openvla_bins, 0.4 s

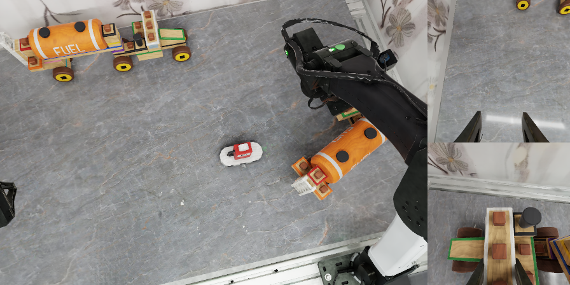R 313 -118 698, 67 -5 74, 35 90 -25, 31. L -373 88 519, -16 -23 96, 95 -30 8, 46. Camera 759, 0 -27 -96

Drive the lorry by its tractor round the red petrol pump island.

113 108 133 130 115 76 0 128 128 128 128 128 128 129
